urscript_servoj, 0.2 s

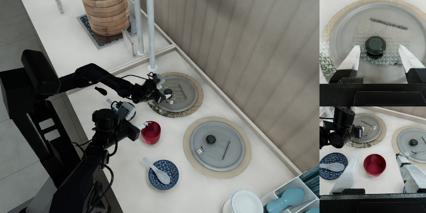R joints 47 73 -39 -14 -30 7, 299 -169 228, 87 23 -43, 26 -96 1, 62. L joints -41 148 -116 -5 41 -19, 542 -3 49, 88 4 -47, 4 -100 0, 63. Camera 113 -559 920, 33 47 -82, 81 -59 -1
servoj([0.8140, 1.2723, -0.6869, -0.2377, -0.5234, 0.1296]) # right
rq_move(100) # right
servoj([-0.7087, 2.5839, -2.0306, -0.0928, 0.7082, -0.3277]) # left
rq_move(96) # left

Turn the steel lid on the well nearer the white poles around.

rq_move(96) # right
servoj([-0.6811, 2.6541, -2.1001, -0.1084, 0.6861, -0.3084]) # left
